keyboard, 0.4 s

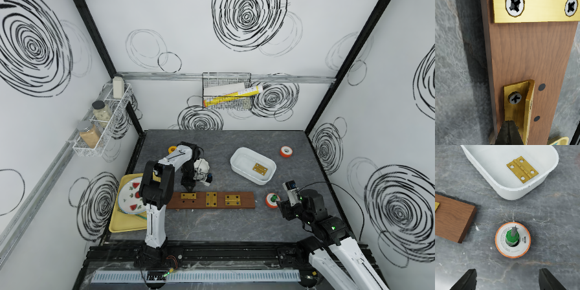R 310 758 318, -24 71 66, 94 0 33, 59. L -122 844 406, -1 93 -37, 1 -37 -93, 0. Camera 900, 2 77 64, 100 -2 0

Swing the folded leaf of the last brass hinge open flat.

R> x1 L> a1 r5 s14 i13
